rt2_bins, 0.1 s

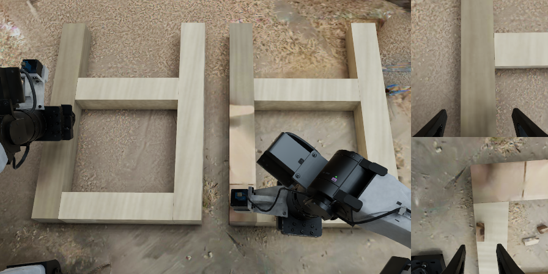R 139 -122 103, 0 16 -99, 100 -7 -1, 39. L 335 337 92, 49 0 -87, -2 -100 -1, 78. Camera -1 -1 859, 36 3 -93, 0 -100 -3

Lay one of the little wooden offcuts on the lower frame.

0 129 129 125 129 127 128 147 128 128 128 128 128 128 44
